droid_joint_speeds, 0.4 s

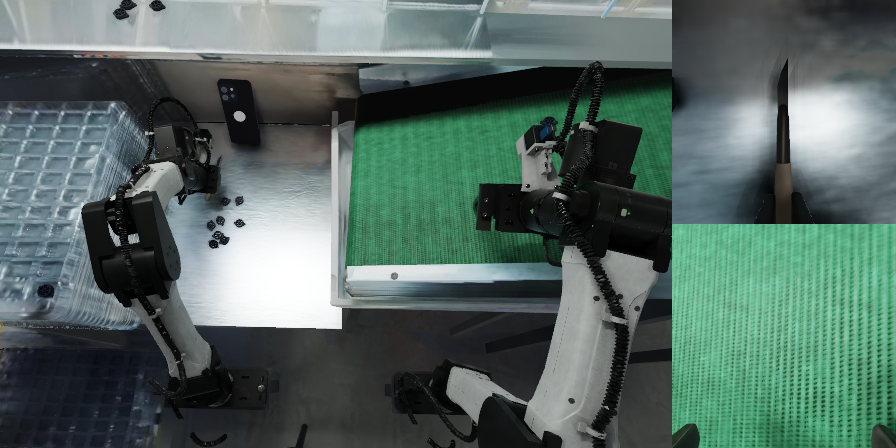R joints -14 76 98 -83 -7 -11, 276 -277 312, 49 0 -87, -1 -100 -1, 94. L joints 14 122 81 -23 10 17, 483 319 15, 46 -6 -89, -10 -99 1, 9. Camera 7 -5 843, 40 0 -92, 2 -100 1

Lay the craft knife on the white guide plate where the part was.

[0.00, 0.00, 0.00, 0.00, 0.00, 0.00, 0.00, -0.39, -0.21, -0.04, -0.11, -0.20, -0.37, 1.00]
